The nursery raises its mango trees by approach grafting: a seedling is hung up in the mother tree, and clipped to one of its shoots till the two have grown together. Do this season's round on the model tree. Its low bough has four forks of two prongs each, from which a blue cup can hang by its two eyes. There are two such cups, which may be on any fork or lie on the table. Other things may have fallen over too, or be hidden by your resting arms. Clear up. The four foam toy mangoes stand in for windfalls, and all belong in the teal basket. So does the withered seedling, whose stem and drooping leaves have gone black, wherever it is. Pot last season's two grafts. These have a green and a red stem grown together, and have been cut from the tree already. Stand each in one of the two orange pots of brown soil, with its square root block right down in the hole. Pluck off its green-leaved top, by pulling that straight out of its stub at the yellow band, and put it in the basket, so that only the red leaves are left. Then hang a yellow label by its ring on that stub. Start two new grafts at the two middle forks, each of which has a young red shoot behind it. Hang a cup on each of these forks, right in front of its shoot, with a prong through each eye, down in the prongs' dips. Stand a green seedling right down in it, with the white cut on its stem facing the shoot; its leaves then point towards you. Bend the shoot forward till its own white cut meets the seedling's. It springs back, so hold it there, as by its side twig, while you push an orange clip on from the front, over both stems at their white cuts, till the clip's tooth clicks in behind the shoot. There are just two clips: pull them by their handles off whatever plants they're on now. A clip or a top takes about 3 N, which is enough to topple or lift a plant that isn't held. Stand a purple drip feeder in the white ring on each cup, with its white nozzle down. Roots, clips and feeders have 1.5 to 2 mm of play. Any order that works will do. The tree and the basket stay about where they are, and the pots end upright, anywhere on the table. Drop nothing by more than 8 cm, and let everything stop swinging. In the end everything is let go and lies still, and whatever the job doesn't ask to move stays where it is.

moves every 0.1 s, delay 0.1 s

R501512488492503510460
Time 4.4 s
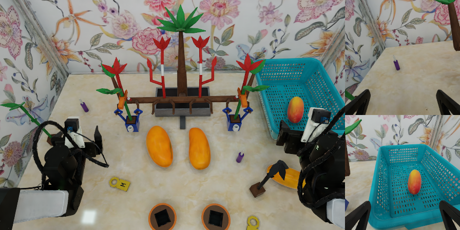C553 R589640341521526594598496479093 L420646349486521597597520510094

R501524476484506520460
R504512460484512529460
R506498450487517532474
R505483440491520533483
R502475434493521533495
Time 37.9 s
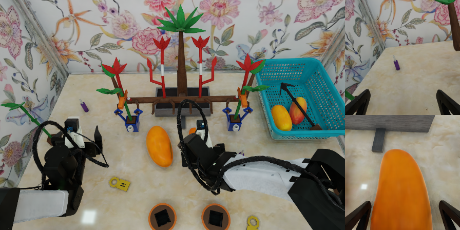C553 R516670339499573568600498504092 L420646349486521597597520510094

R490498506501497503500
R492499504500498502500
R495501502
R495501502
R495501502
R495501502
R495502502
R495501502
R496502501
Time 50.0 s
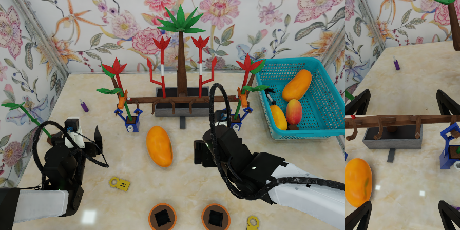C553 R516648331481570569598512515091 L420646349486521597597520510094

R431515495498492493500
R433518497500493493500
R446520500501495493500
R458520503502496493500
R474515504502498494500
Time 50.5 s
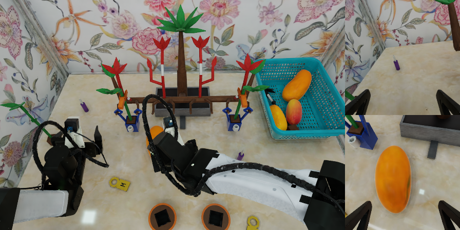C553 R488657331478574564596505527091 L420646349486521597597520510094

R484509504502499496500
R493503502502500497500
R498499500
R499498499
hold
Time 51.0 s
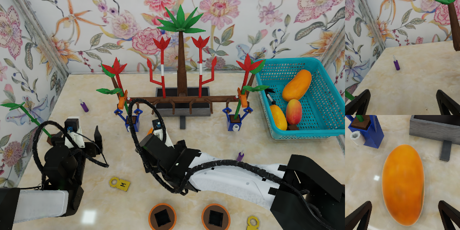C553 R484659333479574564596503528091 L420646349486521597597520510094

R500499500
R502499500501501499500
hold
hold
R502500500
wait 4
R496502508502500499500
R491504516503499499500
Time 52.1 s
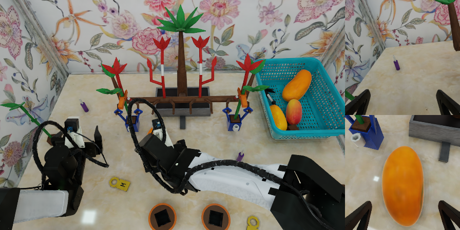C553 R484659333480573565596502527091 L420646349486521597597520510094

R486510520502498500500
R484513521501496501500
R488515522
R489516523500498501500
R490515520
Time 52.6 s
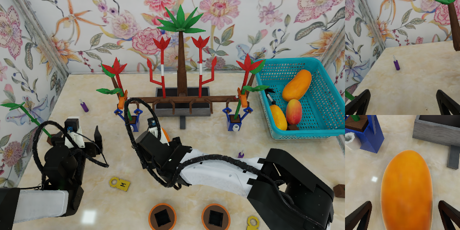C553 R480665340481573566596500529091 L420646349486521597597520510094

R491514517
R494508510
R495502507
R494498505
R494497504
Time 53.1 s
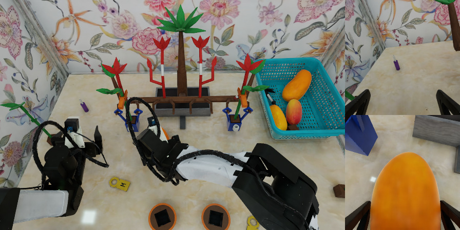C553 R479670343481573566596499529091 L420646349486521597597520510094

R497498502500499501500
R499499501500500500500
R500500500
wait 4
R500500501499500500495 L501521486491494491500
R500500501499500500495 L503542473482488482500
R499500500499500500492 L516545458479487475500
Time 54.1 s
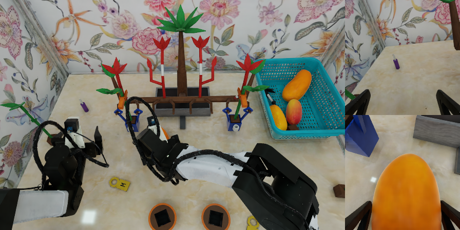C553 R479669344481573566596499529088 L420647348485524596598517511094

R499500501500500500492 L526541449479487472500
R499500501500500501492 L537526446482489472500
R499500501500500501492 L542516446484490473500
R499500501500500501492 L541518442482493476500
R499500501500500501495 L538518441481494480500
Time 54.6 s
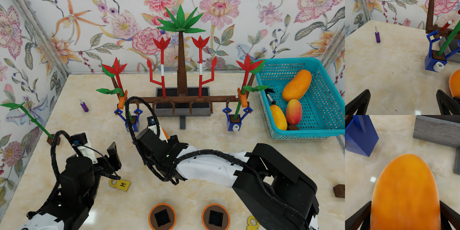C553 R479669343481573566596499529082 L441650329499544590598481510094

R499500501500500501506 L534516439479496485500
L532514439479498489500
L528510439479499495500
L525508439480500501500
R503488497497498498500 L523504440483502507500
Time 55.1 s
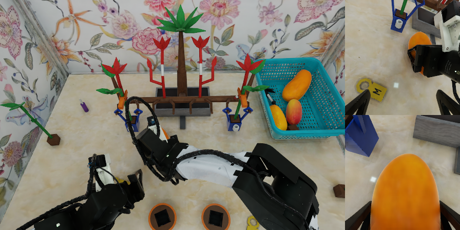C553 R479669344481573566596499529082 L464650305522562576594465502094

R507477493495497496500 L521502442486502512500
R508461487493491496500 L522501444492503517500
R507446482493486496500 L525499447498505519500
R530447473490482496500 L522503458503504521500
R551455467487479495500 L515507469507503521500
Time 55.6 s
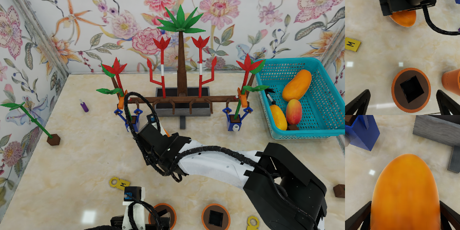C553 R482661340480579558593497537082 L483653277522576561598482488094

R572469463487479495500 L504506485509501518500
R579481462487479495500 L496505495509500515500
R576485463490480498500 L490499503508499511500
R571483464493481502500 L490494506507499508500
R570480468497484505500 L490492507507499506500
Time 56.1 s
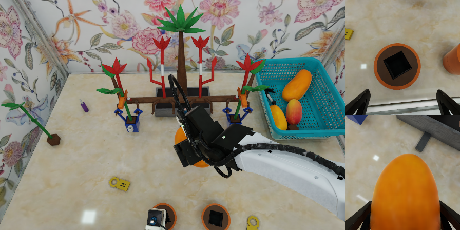C553 R510651331474585545586500551082 L487658272513577563599494486094

R568478471500487508500 L490492507507500506500
R567479476504491508500 L490495506506500506500
R566480480506494509500 L490497506504500505500
R565481489507499508500 L490497506504500505500
R565480499508503507500 L490497506504500505500
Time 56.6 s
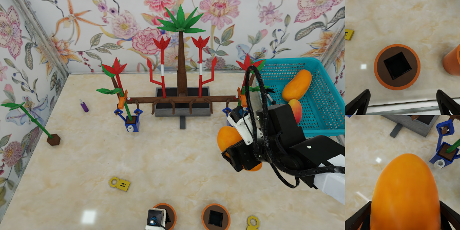C553 R546641326467579551587504550082 L487657272514576563599493487094

R559478517506506506500 L490497505504500506500
R555477532504507505500 L489497505504500506500
R546480547501505504500 L489497505504500506500
R540482558500504504500 L489497505504500506500
R532491562499501503500 L490497505504500506500
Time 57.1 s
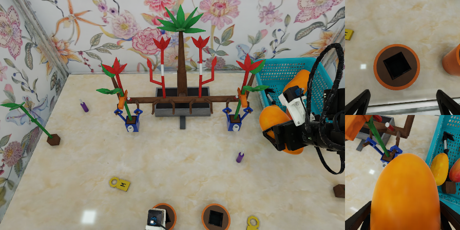C553 R574634341475576560595505532082 L487657272514576563599493487094

R528498563498500503500 L490497505504500506500
R525502565499500503500 L491497505504500505500
R524503566500500502500 L492497504504500504500
R524507568502500500500 L493497504504500504500
R524509569503500498500 L493498504503500504500
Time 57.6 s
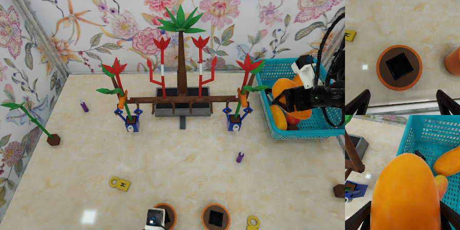C553 R589637371479577561596506526082 L487657272512576564599495487094

R523511572507500497500 L493498504503500504500
R523512575510500496500 L494498504503500503500
R518514562511500497500 L494498504503500503500
R514514551511499497500 L493498504503500504500
R505529523505499499500 L494498504503500504500
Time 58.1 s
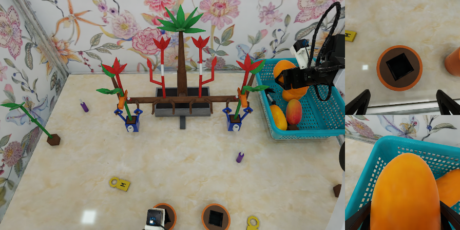C553 R599646398483572567597500524082 L486657272512576564599495487094

R499541506500498500500 L494498504503500503500
R496540495498498501500 L494498504503500503500
R496539492496498501500 L494498503503500503500
R496525496498498501514 L494498503503500504500
R497512498500498501511 L494498504503500504500
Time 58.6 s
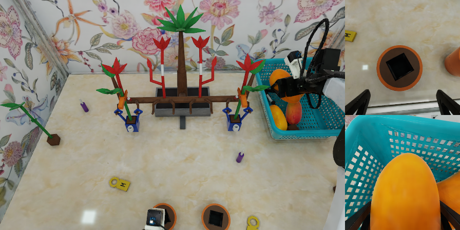C553 R599659398483574565597501524085 L486657272512576564599495487094

R497507498500498501508 L494498504503500503500
R496507497 L494498504503500503500
R496507496 L494498503503500503500
R496508496 L494498504503500503500
R496507496 L494498504503500503500
R496507496 L494498504503500503500
R496493485498497502500 L494498504503500503500
R495480475498495503500 L494498504503500503500
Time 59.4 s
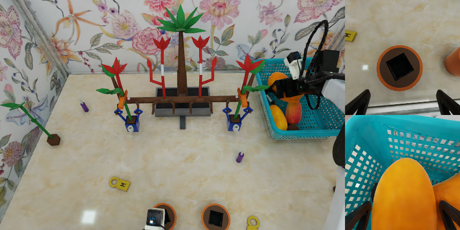C553 R599659399483573566597500524093 L486657272512576564599495487094

R498470467498496503500 L494498503503500503500
R500456466501496502500 L494499503502500503500
R501452472503497502500 L494499503502500503500
R499459477503497502500 L494499503502500503500
R495476483502496502500 L494499502502500503500
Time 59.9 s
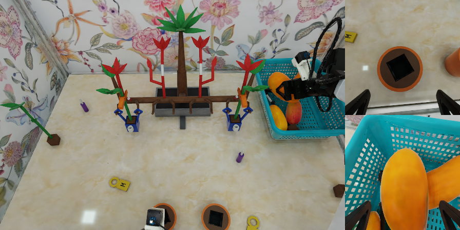C553 R602649390483573566597500524093 L486657273512575565599496487094

R492489485500496502500 L494499502502500503500
R491494488499496503500 L494499503502500503500
R491492491500496502500 L494499503502500503500
R492490496501497501500 L494499503502500503500
R493492501502498501500 L495499502502500503500
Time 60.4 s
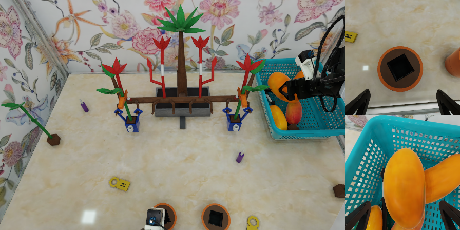C553 R602649388483574566597501524093 L486657273512575565599496487094

R493492501502498501500 L495499502502500503500
R494492500 L495499502502500503500
R495492500 L495499503502500503500
R496492500 L495499503502500503500
R496492499 L495499502502500502500
R496492499 L496499502
R495493499 L496500502
R495492499 L496500502
R495492499 L496500502
R495493499 L496500502
R495493499 L496500502
R495492499 L496500501
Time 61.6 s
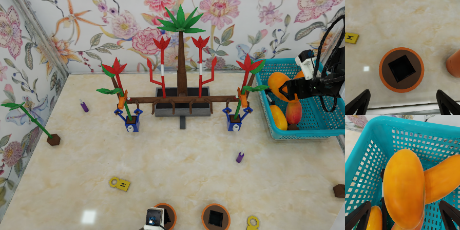C553 R602649388483573566597501524093 L486657273511575566599497487094

R496493499 L497500501
R495493499
R495493499
R495493499
R496493499 L506508508501502499500
R495493499 L512517516501504498500
R496493499 L512525520499504498500
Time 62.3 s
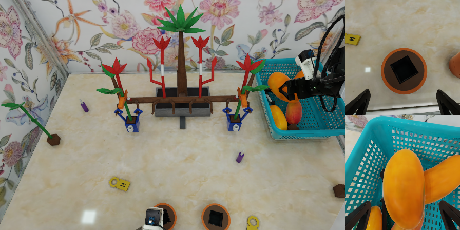C553 R602649388483573566597501524093 L484659275510574567599499486094

R496493499 L513527521498503497500
R496493499 L509525518498502498500
R496493499 L505523517498501500500
R496493499 L506515510
R496493499 L508509504498502499500
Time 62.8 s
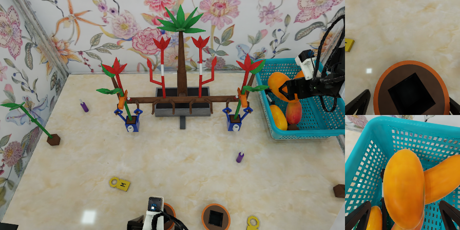C553 R602649388483573566597501524093 L483667284507574567599501488094

R496493499 L509505499498503498500
R497494499 L508504498497502498500
R498494499 L508501498498501497500
R498496499 L510497498499501496500
R498498499 L510497498499501496500
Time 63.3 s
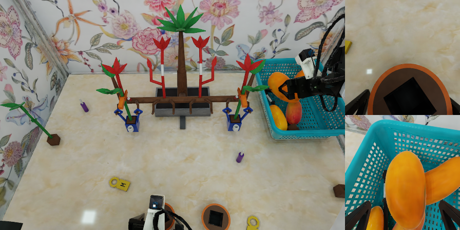C553 R601648389482572566597501525093 L484668284508574567599501486094

L510497498499501496500
L510497499499500496500
L510497499499500496500
L509497499499500496500
L509497499499501496500
L509498499499501496500
R499502499 L509498499499500496500
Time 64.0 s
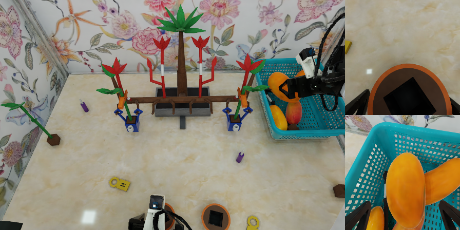C553 R601647388482572567597501525093 L484668284509574567599501486094

R500503499 L509498499499500497500
R500502499 L508498499499500497500
L508498499499501497500
L508498499499501497500
L508498499499500497500
L508498499499500497500
L508498499499500497500
L509496500497499496500
L510494500496497494500
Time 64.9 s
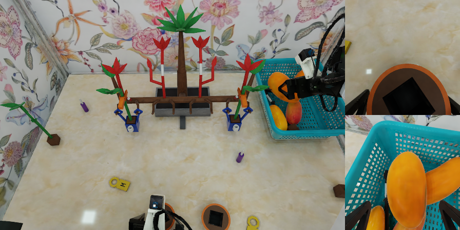C553 R601647388482572566597501525093 L485667284509574567599500486094

L509495499496498495500
L505497498496498496500
L503499497496499497500
L503499498497499497500
L501501498498500499500
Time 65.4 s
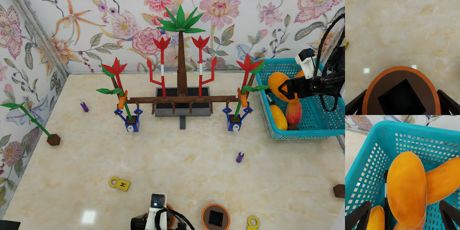C553 R601647388482572566597501525093 L486666284510574566599498488094

L499503499499500500500
L499503499
L499502499
L499502499
L499502499
L499502499
L499502499
L499502499
L499502499
L499502499
L500502499
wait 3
L501501499499500499495
L501501499499500499495
L501500500500500499492
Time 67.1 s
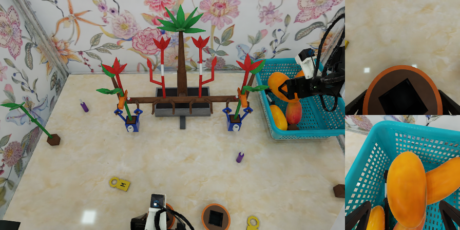C553 R601647388482572566597501525093 L486667284510575566599498487089

L501500500500500499492
L501500500500500499492
L501500500500500500492
L501499500500500500492
L501499500500500500492
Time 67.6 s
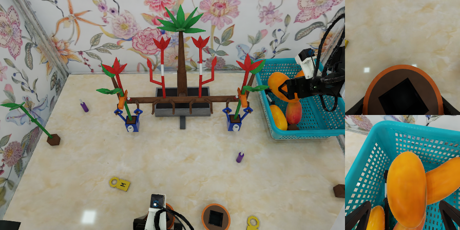C553 R601647388482572566597501525093 L486667284510575566599498487077

L501499500500500500492
L501499500500500500495
L501499500500500500495
L495489498498500504506
L489478496497501508500
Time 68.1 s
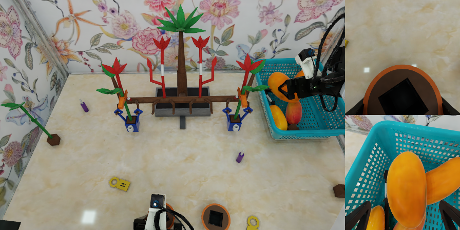C553 R601647388482572566597501525093 L486667284510575566599498487076

L491464497494503507500
L496452500493505504500
L488449518490499499500
L477452533487493496500
L463460547487488494500
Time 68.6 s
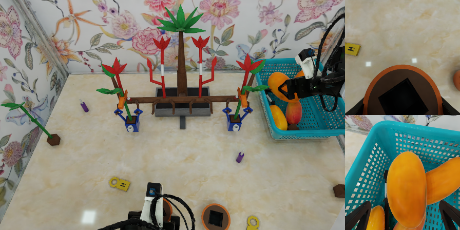C553 R601647388482572566597501525093 L482652289508582556600496493076

L460466551487488491500
L463469555492491488500
L469468560496493484500
L470469563501496484500
L470470567504498483500
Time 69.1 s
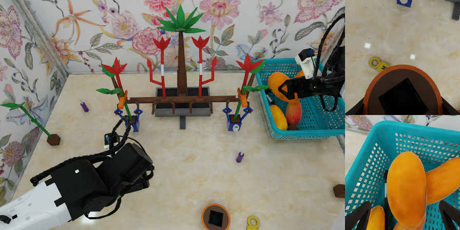C553 R601647388482572566597501525093 L460643313503589545596485523076

L469469571509501485500
L467470574512504487500
L466471577514509491500
L465471580517512493500
L466474585519515497500
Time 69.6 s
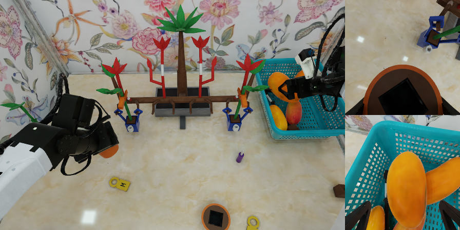C553 R601647388482572566597501525093 L439639337510589545590473534076

L467476587520518500500
L471482591521521504500
L474485593521523507500
L479489595522524510500
L481491596523524512500
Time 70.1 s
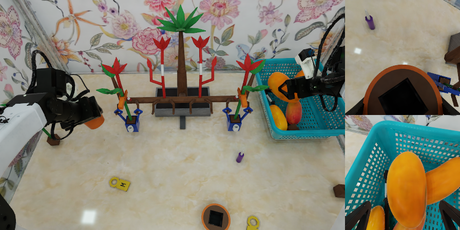C553 R601647388482572566597501525093 L424643365515586550595474518077

L485493597524523515500
L487495597524521516500
L495498594524517517500
L500500591523514518500
L505500578522511515500
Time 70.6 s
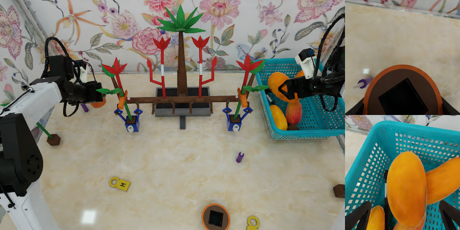C553 R601647388482572566597501525093 L420655395513581557599487495077

L509498568521509513500
L509501547517507509500
L506504534514505506500
L502502526513503504500
L500501522512502503500
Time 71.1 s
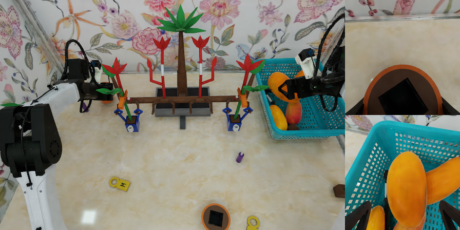C553 R601647388482572566597501525093 L423666405511579561599496488077

L501504518510502503500
L502507515509502502500
L502505514508502502500
L502505512506502502500
L503504510505502501514
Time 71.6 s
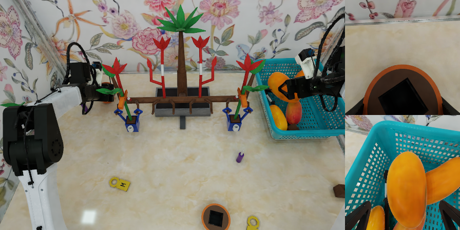C553 R601647388482572566597501525093 L423667407510576564599497487077

L503504509505502501512
L503504509504502501507
L503505508504502501500
L503505508504502501500
L503505508503502501500
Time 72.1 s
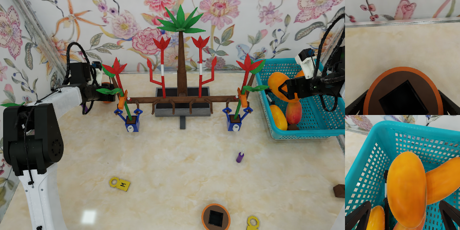C553 R601647388482572566597501525093 L423667408510575565599497487088

L502502507503501501500
L501498506
L501498506
L501498506
L501498506
L501498506
L501498506
L501498506
L501498506
L501498506
L501499505
L501499504
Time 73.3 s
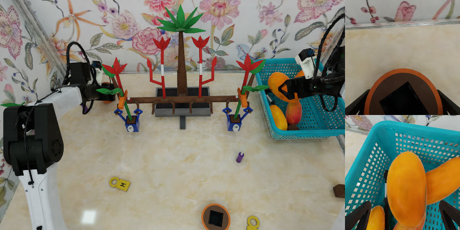C553 R601647388482572566597501525093 L423666408510575566599498487088

L501500504
L501500504
L501500504
L501500504
L501500504
L501500504
L501500503
L501500503
L501500502
L501499502
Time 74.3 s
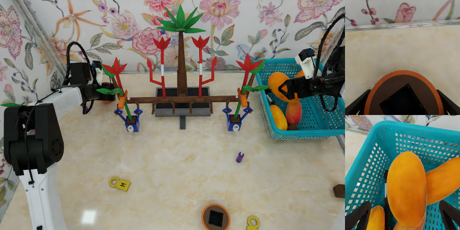C553 R601647388482572566597501525093 L423667409510574567599498487088

L501499502
L501499501
L501499501
L501499501
L501499501
L501499501
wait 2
L501490491500501498500
L501480481499501497500
L504473469498504496500
L509461462499506495500
L515448460501513491495
L517445457501517487495
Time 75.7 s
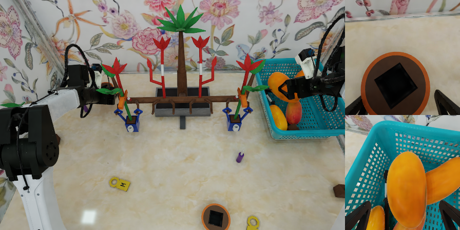C553 R601647388482572566597501525093 L425662400515576564598495482086

L515438453503523483492
L514435447504528481492
L519431445508531481492
L527429444510534482492
L538428447514536483492
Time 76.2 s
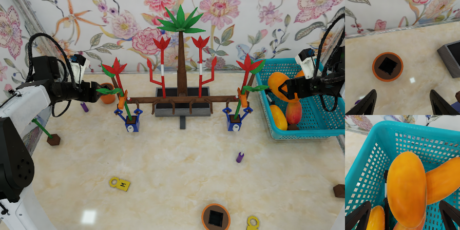C553 R601647388482572566597501525093 L424637385545565562588482456073

L543427450517537483492
L545429452519536482492
L542429453520534481492
L540432454519531481492
L540435456519530482492
